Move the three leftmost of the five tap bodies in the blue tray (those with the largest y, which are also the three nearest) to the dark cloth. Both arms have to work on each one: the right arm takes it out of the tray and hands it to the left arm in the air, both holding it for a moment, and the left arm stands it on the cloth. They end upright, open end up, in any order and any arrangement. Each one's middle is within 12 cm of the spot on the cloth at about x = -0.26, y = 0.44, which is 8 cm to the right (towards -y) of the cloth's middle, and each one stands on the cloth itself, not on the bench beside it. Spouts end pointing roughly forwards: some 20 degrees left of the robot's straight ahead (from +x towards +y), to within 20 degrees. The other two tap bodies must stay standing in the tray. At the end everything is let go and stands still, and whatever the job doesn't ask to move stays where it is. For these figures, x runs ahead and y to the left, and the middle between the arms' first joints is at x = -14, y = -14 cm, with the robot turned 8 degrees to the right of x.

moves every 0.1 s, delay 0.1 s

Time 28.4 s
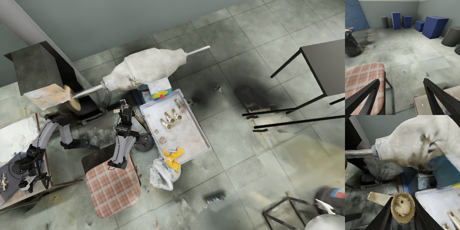C572 R412796360472549582594499533037 L293790214524533409403500475092

R469445505518487502490 L532505509499483498500
R466443501519487503490 L532505510499482498500
R469442500520488504490 L530506510500483498500
R467441497520487506490 L531506513500483498500
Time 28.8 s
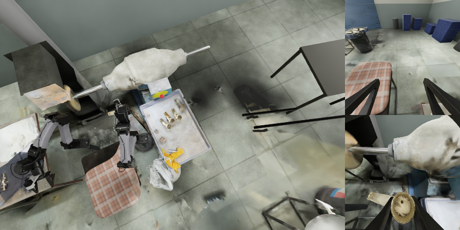C572 R400795358456550575586500551037 L301790216538531413409500460092

R467441495519487507490 L532507515501482498500
R469441496519488507490 L530509515502483497500
R467440492519487509490 L531510518503482497500
R467440491518488511490 L534512522504480496500
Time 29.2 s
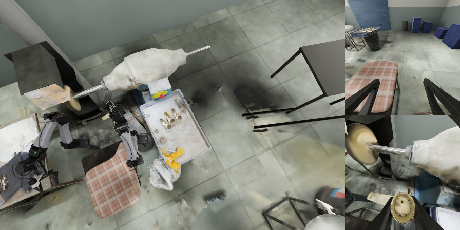C572 R389794354444550566576500565037 L309789218551528419416498446092

R464439486518486512490 L533513523504481496500
R463438483516485514490 L529513522504482496500
R476439492516491514490 L519511518505488497500
R477438490515492515490 L517510516505489497500
